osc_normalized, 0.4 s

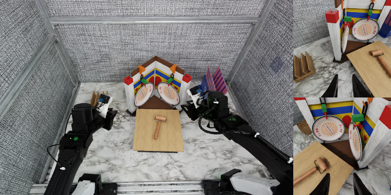R 333 -136 244, 72 52 -46, 58 -82 -3, 40. L 284 216 266, 79 -45 -43, -49 -87 0, 24. Camera -151 66 873, 65 -1 -76, -2 -100 0

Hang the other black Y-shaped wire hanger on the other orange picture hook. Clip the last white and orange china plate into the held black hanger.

[-0.177, -0.220, 0.022, 0.004, 0.024, -0.058, 0.15, 0.000, 0.000, 0.000, 0.000, 0.000, 0.000, 0.50]
